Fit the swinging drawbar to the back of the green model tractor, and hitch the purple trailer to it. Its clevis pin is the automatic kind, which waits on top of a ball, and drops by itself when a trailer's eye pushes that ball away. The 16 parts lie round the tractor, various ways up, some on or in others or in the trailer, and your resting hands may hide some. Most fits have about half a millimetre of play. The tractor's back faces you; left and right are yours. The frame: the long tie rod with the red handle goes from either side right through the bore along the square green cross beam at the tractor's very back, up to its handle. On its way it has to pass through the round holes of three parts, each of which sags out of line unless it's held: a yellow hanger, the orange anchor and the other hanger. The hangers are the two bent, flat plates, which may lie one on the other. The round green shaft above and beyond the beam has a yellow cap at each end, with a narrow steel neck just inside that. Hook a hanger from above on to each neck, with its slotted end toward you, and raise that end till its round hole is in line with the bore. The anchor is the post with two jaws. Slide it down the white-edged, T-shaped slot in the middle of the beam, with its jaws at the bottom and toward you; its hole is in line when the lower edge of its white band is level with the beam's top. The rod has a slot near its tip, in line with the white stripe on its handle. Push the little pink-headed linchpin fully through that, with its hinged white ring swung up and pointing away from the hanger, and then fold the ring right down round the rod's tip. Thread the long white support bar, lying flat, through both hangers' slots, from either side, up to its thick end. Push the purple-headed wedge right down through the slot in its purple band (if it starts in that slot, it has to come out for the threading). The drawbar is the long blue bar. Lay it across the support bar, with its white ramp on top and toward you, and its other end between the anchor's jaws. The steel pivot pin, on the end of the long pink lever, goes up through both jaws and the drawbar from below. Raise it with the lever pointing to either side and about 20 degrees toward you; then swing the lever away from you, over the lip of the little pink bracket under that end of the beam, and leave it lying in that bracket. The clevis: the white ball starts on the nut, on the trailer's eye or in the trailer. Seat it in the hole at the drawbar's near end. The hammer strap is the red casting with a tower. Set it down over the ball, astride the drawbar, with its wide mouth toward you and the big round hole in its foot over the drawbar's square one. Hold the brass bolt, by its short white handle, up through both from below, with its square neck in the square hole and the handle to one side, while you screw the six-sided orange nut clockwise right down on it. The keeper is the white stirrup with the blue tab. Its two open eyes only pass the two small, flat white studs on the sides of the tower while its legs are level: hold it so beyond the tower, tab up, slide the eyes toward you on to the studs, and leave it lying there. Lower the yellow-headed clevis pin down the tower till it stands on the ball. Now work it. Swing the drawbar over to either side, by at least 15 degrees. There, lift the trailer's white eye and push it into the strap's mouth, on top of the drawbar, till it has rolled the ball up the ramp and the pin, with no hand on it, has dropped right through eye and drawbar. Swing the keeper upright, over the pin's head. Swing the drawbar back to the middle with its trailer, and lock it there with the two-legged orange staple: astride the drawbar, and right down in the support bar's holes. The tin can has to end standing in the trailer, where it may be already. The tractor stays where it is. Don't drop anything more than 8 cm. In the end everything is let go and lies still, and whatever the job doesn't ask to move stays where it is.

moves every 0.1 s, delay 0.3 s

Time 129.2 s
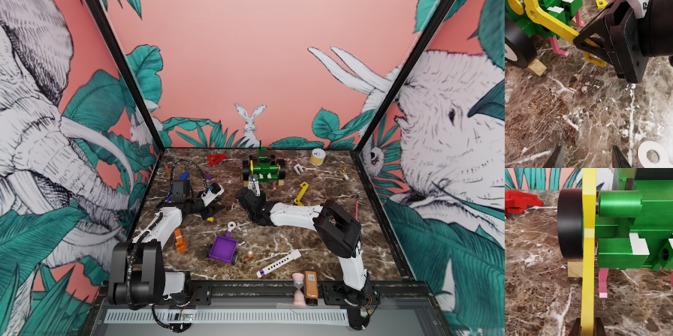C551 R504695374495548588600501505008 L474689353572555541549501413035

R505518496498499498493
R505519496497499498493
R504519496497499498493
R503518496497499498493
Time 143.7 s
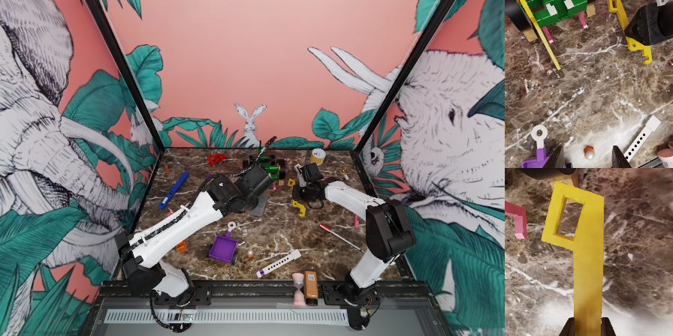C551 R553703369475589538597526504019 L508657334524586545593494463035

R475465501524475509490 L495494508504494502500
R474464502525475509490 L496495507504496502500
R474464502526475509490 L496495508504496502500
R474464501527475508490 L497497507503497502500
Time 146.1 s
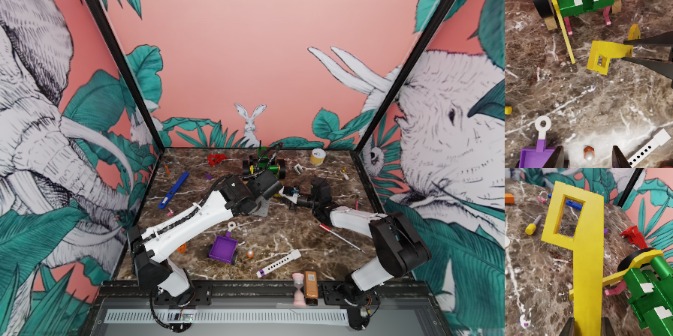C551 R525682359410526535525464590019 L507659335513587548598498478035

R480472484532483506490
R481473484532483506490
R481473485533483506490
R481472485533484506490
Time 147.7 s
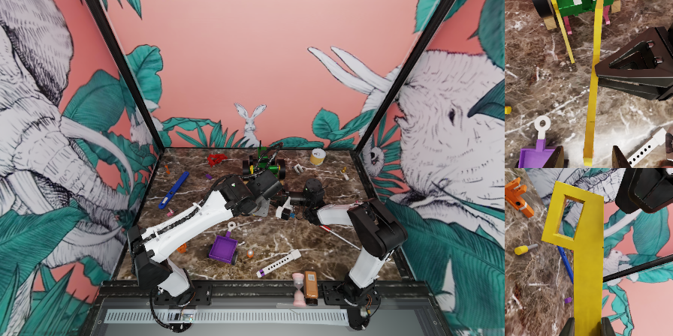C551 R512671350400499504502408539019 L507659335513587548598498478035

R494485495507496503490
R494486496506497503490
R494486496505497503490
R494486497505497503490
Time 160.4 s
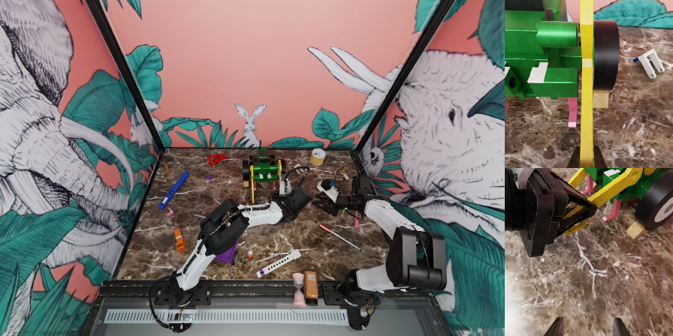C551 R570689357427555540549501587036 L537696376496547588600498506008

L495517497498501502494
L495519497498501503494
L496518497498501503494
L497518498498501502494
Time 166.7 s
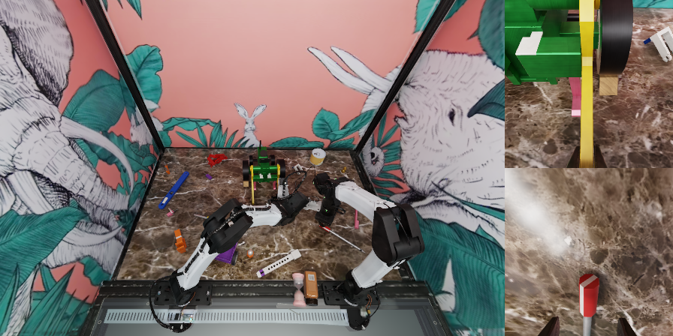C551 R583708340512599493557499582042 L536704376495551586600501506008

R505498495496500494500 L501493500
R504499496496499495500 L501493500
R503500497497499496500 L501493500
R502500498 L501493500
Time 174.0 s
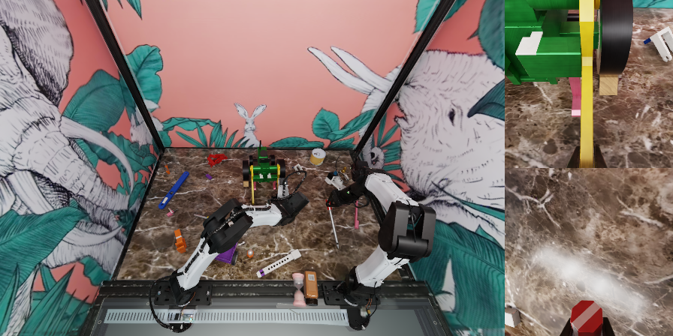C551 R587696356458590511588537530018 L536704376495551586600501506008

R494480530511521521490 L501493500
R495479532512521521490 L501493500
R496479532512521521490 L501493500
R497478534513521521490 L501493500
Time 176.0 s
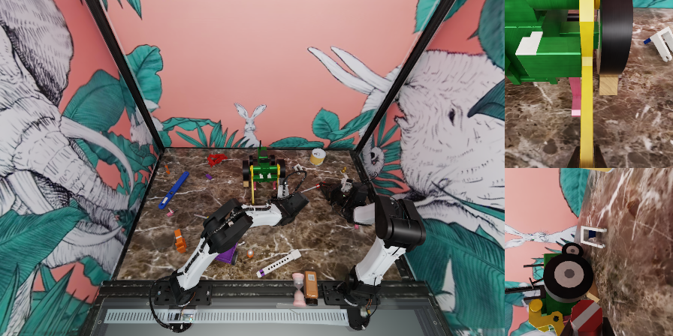C551 R585701386453531582522595477018 L536704376495551586600501506008

R503478516514511508490 L501493500
R502481515512510508490 L501493500
R501482514512510508490 L501493500
R501481512511508506490 L501493500
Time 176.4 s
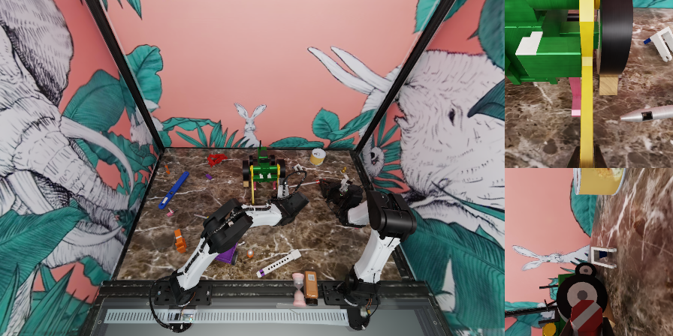C551 R586700391461522589509598480018 L536704376495551586600501506008

R501479510511506504490 L501493500
R501476509511504502490 L501493500
R500476508511503501490 L501493500
R499479507510502501490 L501493500
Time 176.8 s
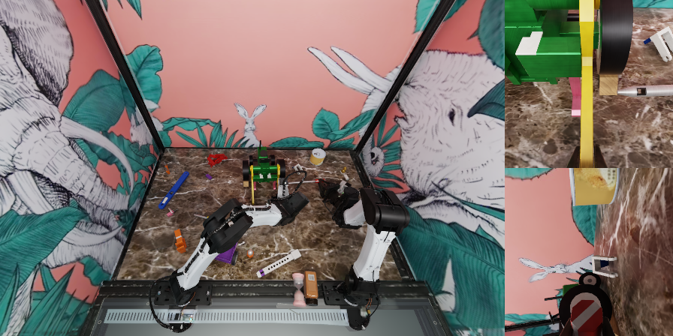C551 R586702393467519592502598481018 L536704376495551586600501506008

R499480507509502501490 L501493500
R498482506508501501490 L501493500
R499484505507501500490 L501493500
R500488504505500500490 L501493500
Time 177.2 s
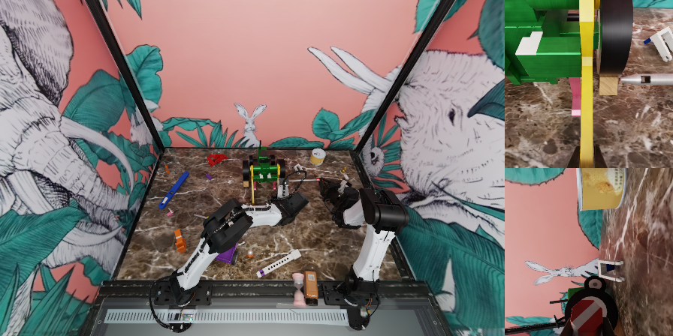C551 R587700394469516594500599484018 L536704376495551586600501506008

R501493503503500500490 L501493500
R500497501 L501493500
L501493500
R500502500 L500494500
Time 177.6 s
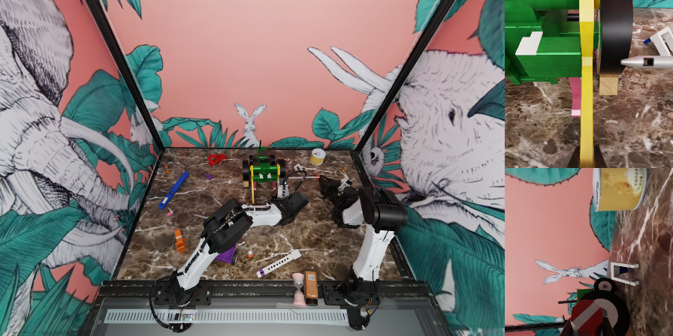C551 R586696395470510595500599489018 L536704376495551586600501506008

R500502500 L500493500
R500502500 L501493500
R500502500 L501493500
R500502500 L501493500
R500502500 L501493500
R500502500 L501493500
R500502499 L501493500
R497503499 L501494499499499499494
R494503499 L501494499497499499494
R492503499 L500494498496499499494
R490503500 L500495499497500499494
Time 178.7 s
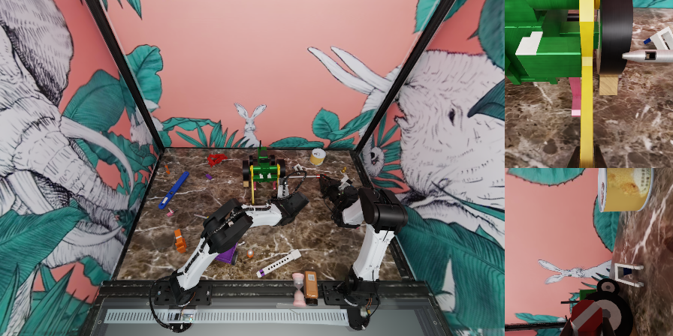C551 R586696396470509595500600491018 L536704376495551586600501506008

R490503500 L500496500
R491503500 L500497500
R495501500 L500497500
L500497500
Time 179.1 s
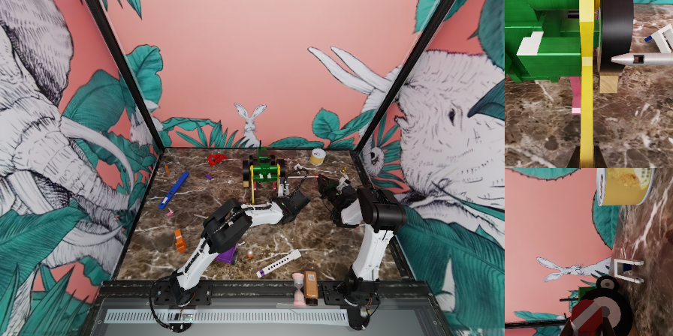C551 R584696396468509594500600490018 L536704376494553584600501507008

L500497500
L500497501
L500497501
L500497501
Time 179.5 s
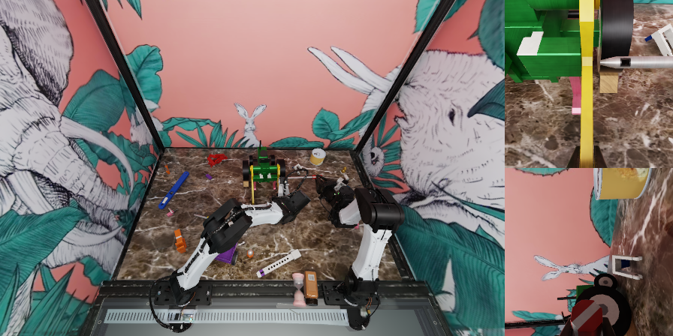C551 R582697396468510594500599490018 L536703376494553584600501507008

L500497501
L500497500
L500497500
L500497500
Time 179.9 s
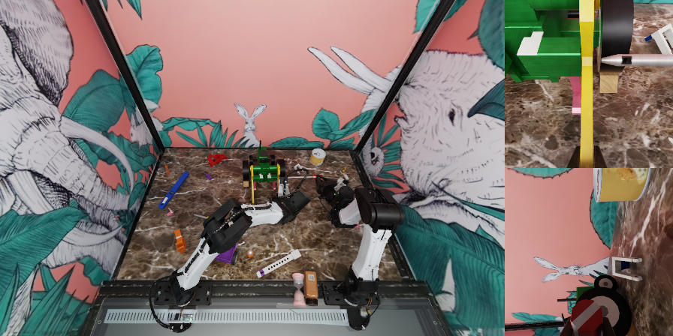C551 R582697396469510595500599489018 L536703376494554584600501507008

L500497500
L501497500
L501497500
L501497500
L500498501
L500498501
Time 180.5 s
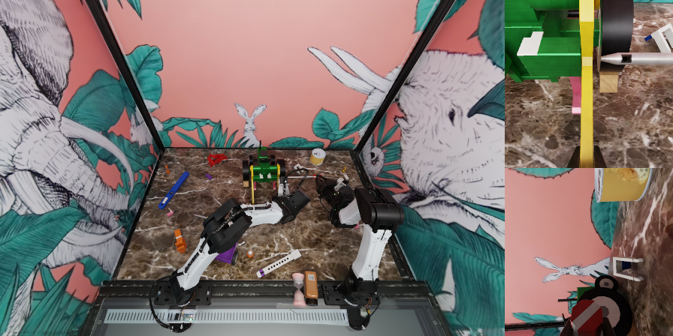C551 R582697396470509595500599490018 L536703376494554584600501506008

L500498501
R496501498
R492500498
R489499499
R489498500
R491498500
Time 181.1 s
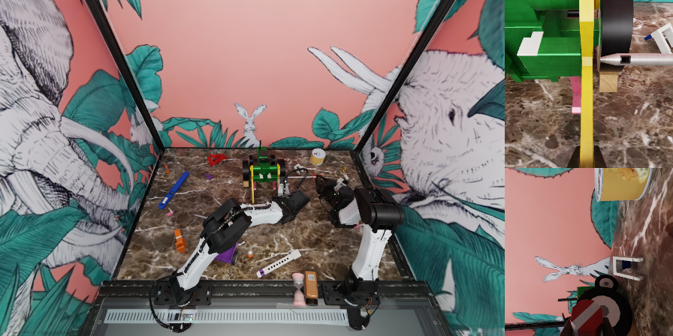C551 R582697395469510595500599490018 L536703376494554584600501506008

R492499499
R493499499
R493499499
R492499499
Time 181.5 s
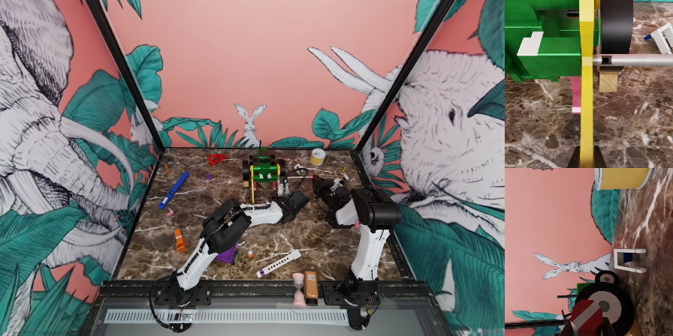C551 R578697395469509595499599490018 L536703376495555584600501506008

R493499499
R496499499
R498499499
hold
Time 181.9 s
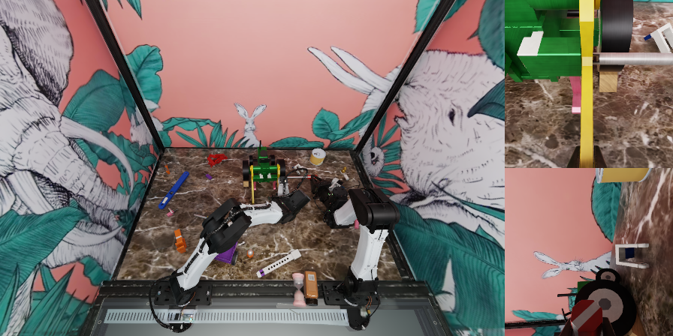C551 R575697395469509595499600490018 L536703376495555584600501506008

hold
R494499499
R490499499
R488499499
R488499500
R486499500
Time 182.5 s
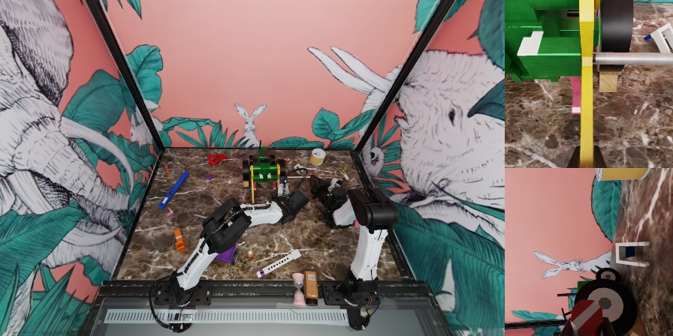C551 R575697395470509595499600490018 L536703376495554584600501506008

R483499499
R481499499500497498490
R478498498500496498490
R478498498500495499490
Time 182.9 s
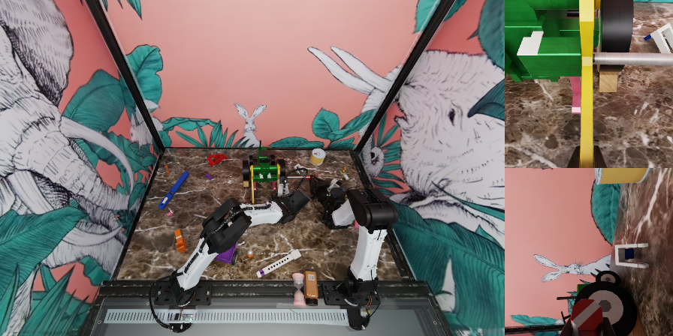C551 R575697395473509596499599490018 L536703376495554584600501506008

R478498498500494499490
R478499497500492499490
R478499497500492499490
R478499497500492499490
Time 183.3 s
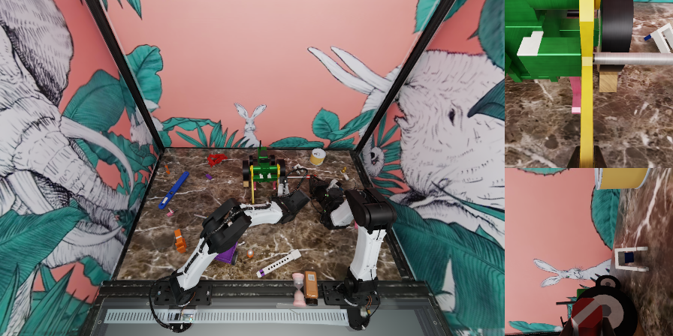C551 R575697395477509597499600490018 L536703376495554584600501506008

R478498497500491499490
R479498497500491499490
R479499497500491499490
R479499497500491499490
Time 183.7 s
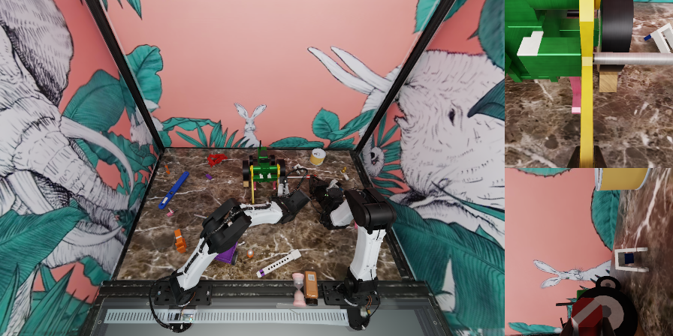C551 R575697395478509597499600490018 L536703376495554584600501506008

R479498497500492499490
R479498497500491499490
R480499497500491499490
R480499497500491499490
R480499497500491499490
R481499497500491499490
R481499498500491499490
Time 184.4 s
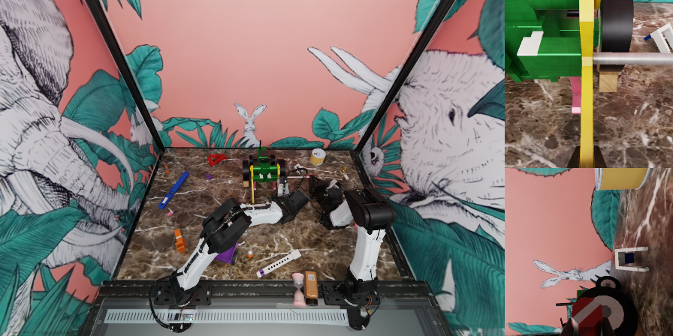C551 R575697395478509597499600490018 L536703376495555584600501506008

R481499497500491499490
R481499498500491499490
R481499498500491499490
R481499498500491499490
R481499498500491499490
R485499498500496499490 L500499500500499500514
R489499498499501499490 L501499500500499500512
R489499498 L501495494500500500509
R502499500 L507487492503500496500
R513500502499504499490 L507484488503500496500
R513500502499504499490 L506483491503499495500
R513500502499504499490 L505479493504499495500
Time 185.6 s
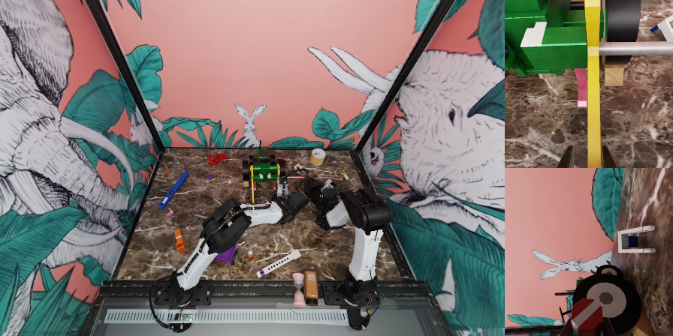C551 R568696394475509596499600491018 L534705374493557582600505506019

R513500502499504499490 L504475496505498494500
R512500502499504499490 L505473496506498493500
R512500502500504499490 L506474495506498493500
R511500502500503499490 L505475494506499493500
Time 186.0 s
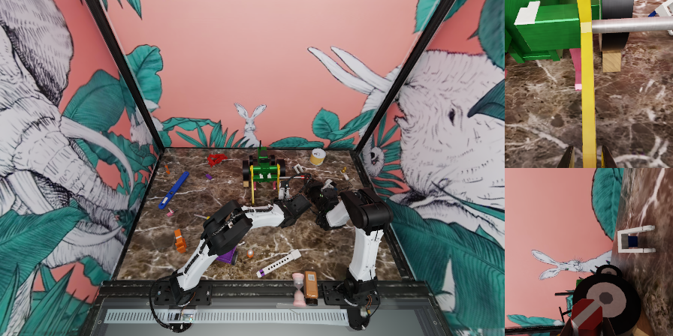C551 R568696394475509596500600490018 L535706370492558581600507504019

R509501502 L505476494505499494500
R508500502 L504477497505499494500
R506501501 L505478500505498494500
R505501501 L504479502505498493500
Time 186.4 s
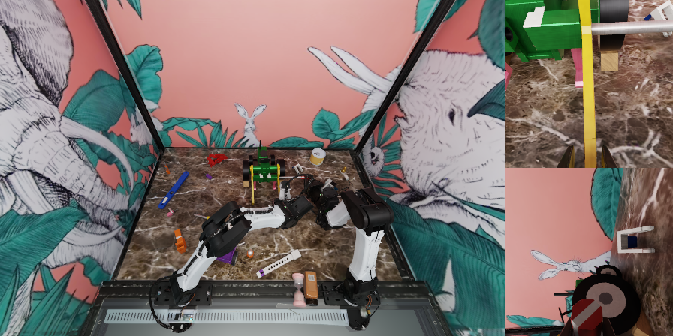C551 R568696394475510596500599490018 L535704368493558581600507504019

R505501501 L505479503506498493500
R505501501 L506479503506498493500
R505501501 L506479503506499493500
R504501501 L506480503505499493500
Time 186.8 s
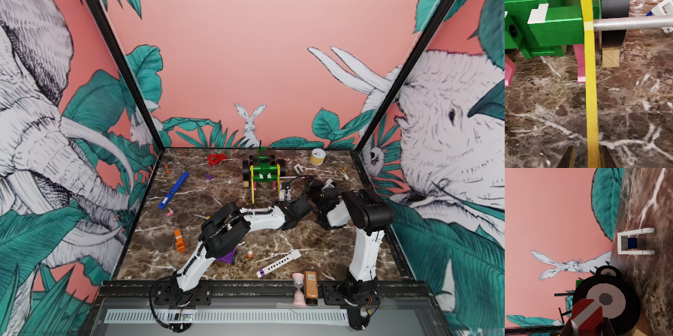C551 R569696394475510596500599490018 L535703366492558581600507504019

R504501501 L505485503504499495500
R504501501 L503494502502499497500
R504501501 L502501501
R503501501 L502502501
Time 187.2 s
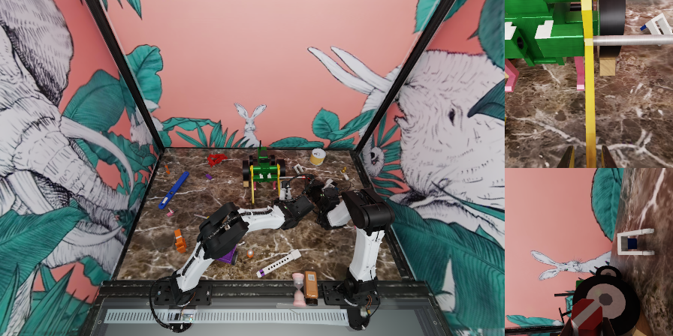C551 R569696394475510596500599490018 L536699367494556583600503506019

R503501500 L502503501
R503501501 L502503500
R503501500 L501503500
R503501500 L501502500
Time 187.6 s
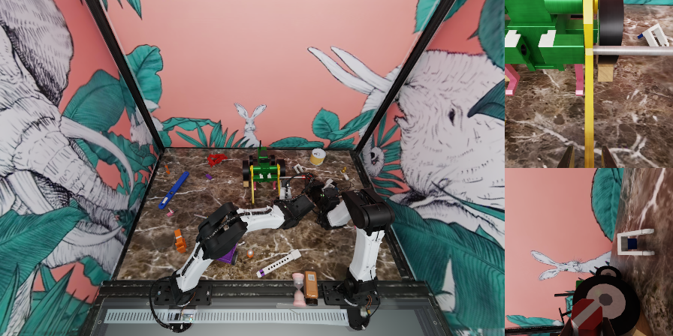C551 R569696394475510596500599490018 L536697367494554584600501506019

R503501500 L501503501
R503501500 L501503501
R503501500 L501504500
R502501501 L500505500
R502501501 L499505500
R502501501 L499505500
R502501501 L499505500
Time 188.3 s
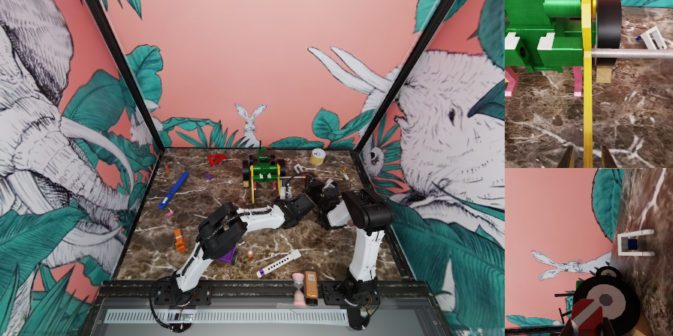C551 R569696394475510596500600490018 L537697367495554584600500506019

R502501501 L500504500
L500502500
hold
hold
hold
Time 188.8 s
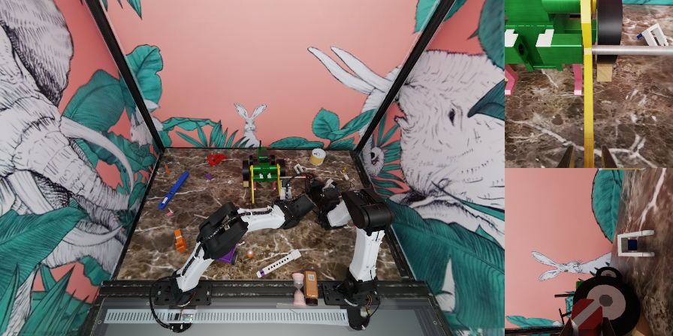C551 R569696394475510596500600490018 L537698367494555584600501506019

R498501500
R497501499
R497501499
R497501499 L485499496496499499527
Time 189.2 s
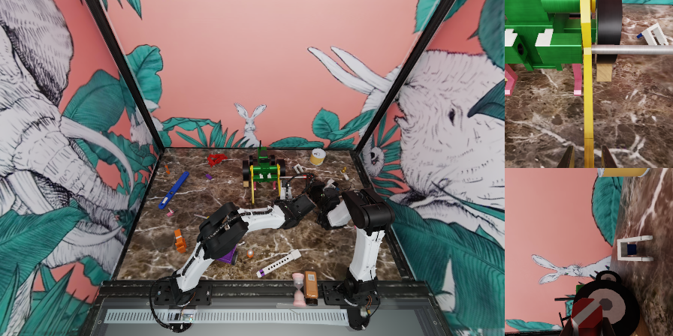C551 R570696395478510597500600490018 L537698367494555584600501506019

R497501499 L470497493492498498527
R497501499 L458495489488497496515
R497501500 L462488492490496495500
R497501499 L462484492490495493500
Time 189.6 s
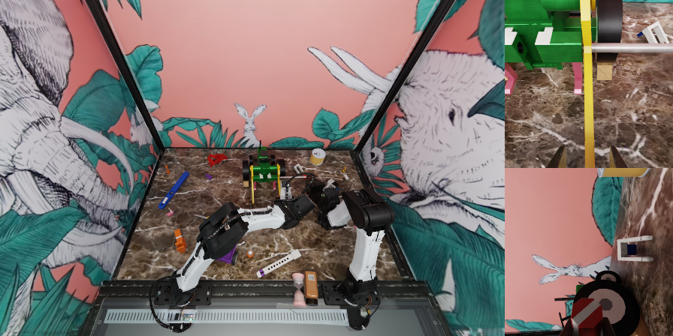C551 R570696395478510597500600490018 L536699367494556583600502506038

R497501500 L461490487488496494500
R497501499 L454497482485496495500
R497500500 L462497485488497496500
R497501499 L462497485488497495500
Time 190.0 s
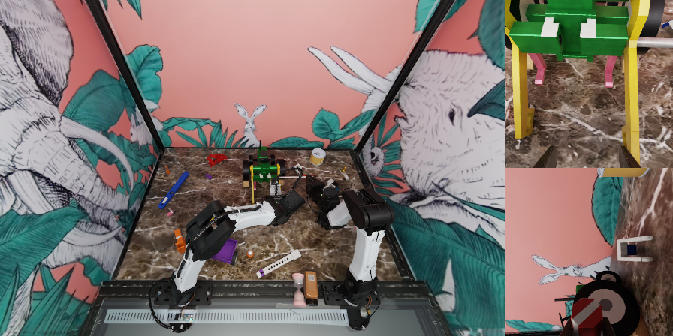C551 R571696395478510597500600490018 L525697365493564576600499510046

R497501500 L461498483487497495500
R497501499 L454499481485496495500
R497501500 L463497485488497495500
R497500500 L464498484488497495500
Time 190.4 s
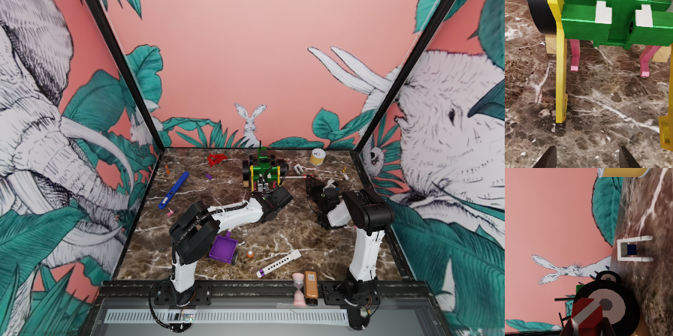C551 R571696395478510597500600490018 L513697361493574567599498513046

R498501499 L462501481487498495500
R498500500 L455503479485497496500
R498500500 L464501482488498497500
R498501500 L466500482487499497500
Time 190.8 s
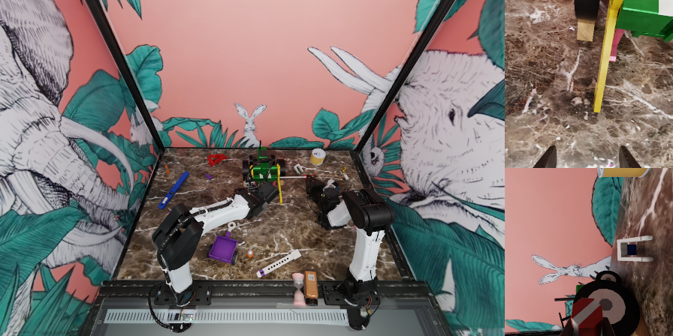C551 R571696395478510597500600490018 L502696358493581558598495518046

R498500500 L464503479486500496500
R498500500 L455504477484499496500
R498500500 L463502480487500497500
R498500500 L467502479487501497500
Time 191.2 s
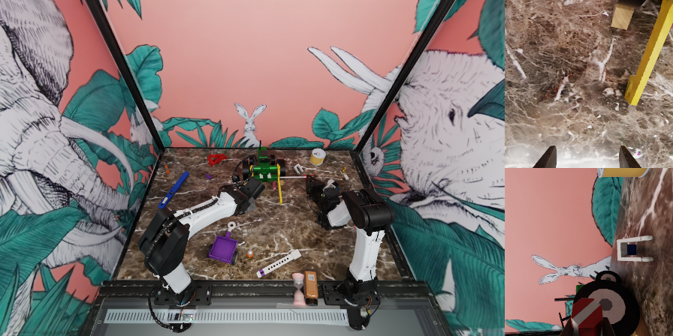C551 R571696395478510597500600490018 L490696355494588547597494524046

R498500499 L466505477486501496500
R498500500 L458506475484500496500
L466504478488500497500
L469504477488502496500
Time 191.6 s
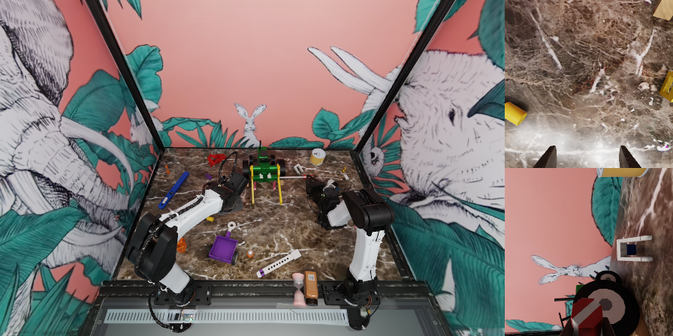C551 R571696395478510597500599490018 L478696352495593536596494529046

L467505476486502496500
L460506475484501495500
L468504478487501496500
L472504476487502496500
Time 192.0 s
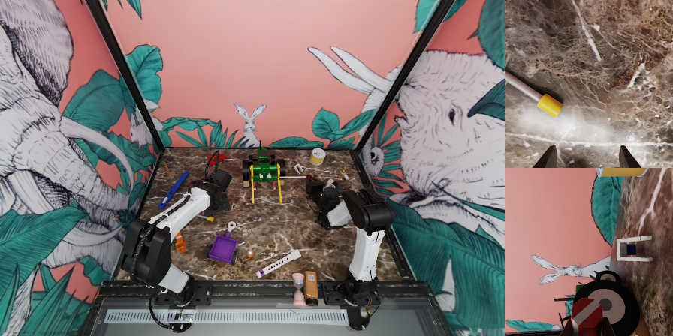C551 R570696395477510597500599490018 L467698348497597525594494533046

L470505476487502495500
L464505475485501495500
L471505479488501496500
L473506478487502495500
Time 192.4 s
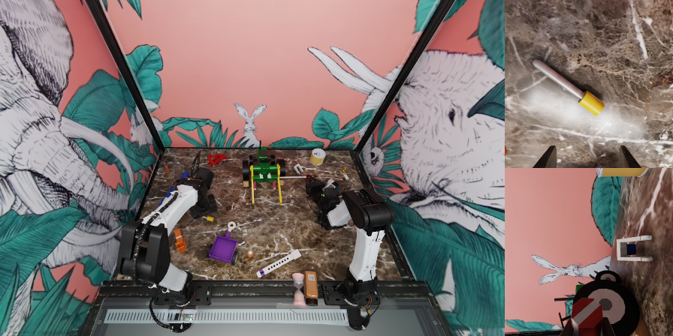C551 R570696395477510597500599490018 L455699344499599513593496538046

L472506479486502494500
L466506480485501494500
L473504482487501495500
L480503482489503495500
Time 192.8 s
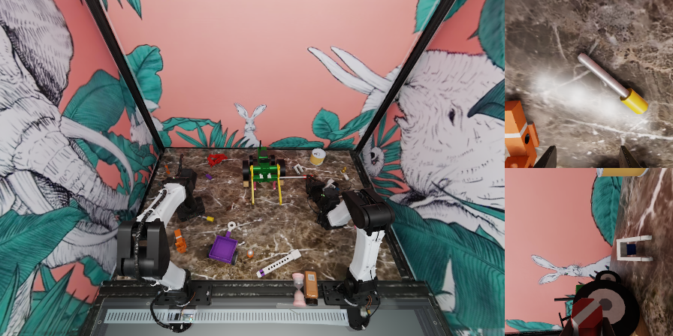C551 R570696395477510597500599490018 L443701340502600501591498541046

L484503483490503495500
L484503484491502495500
L486503485492501495500
L490502486493501496500
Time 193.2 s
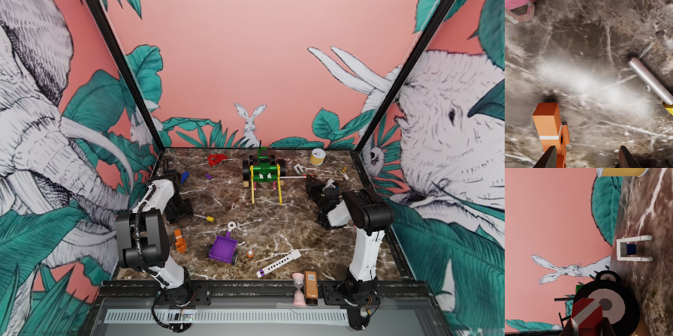C551 R570696395477510597500599490018 L433703337505599490590500544046

L493500487494501496500
L494500489494501497500
L494500489494501497500
L494501489494500497500
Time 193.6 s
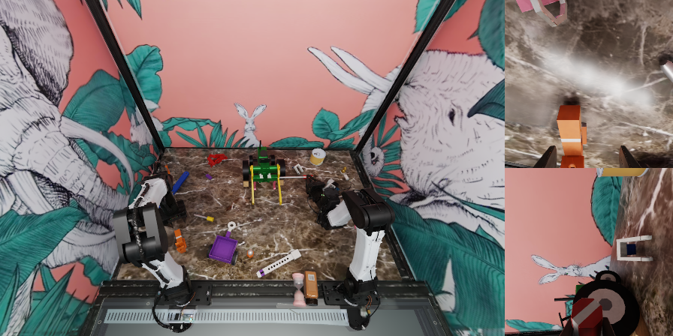C551 R570696395477510597500599490018 L427704334507598484590501544046

L494501488494500497500
L496500488495500497500
L499499489495501498500
L501498490496501498500
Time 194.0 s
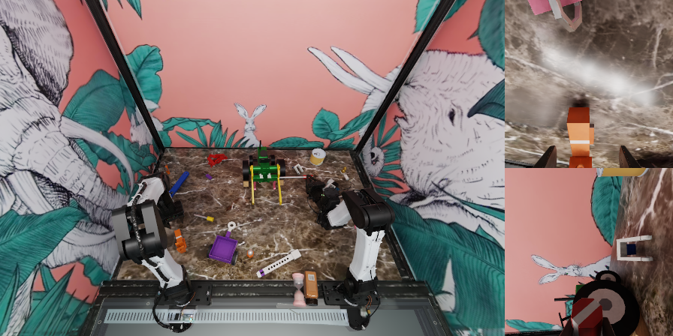C551 R570696395477510597500599490018 L425705334509598481590500545046

L502498491496501498500
L502498491497501498500
L502498491497500498500
L502498492497500498500
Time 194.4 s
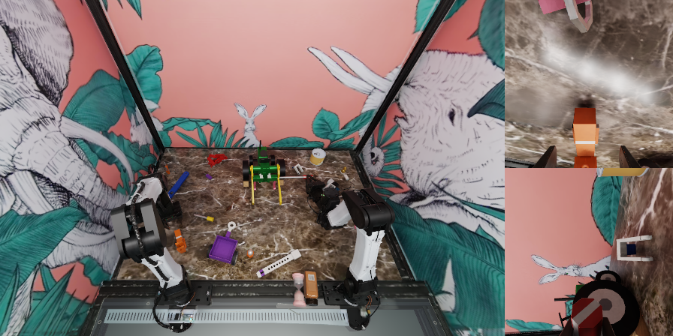C551 R570696395477510597500599490018 L423705333510598480589500545046

L502499494
L502499496
hold
hold
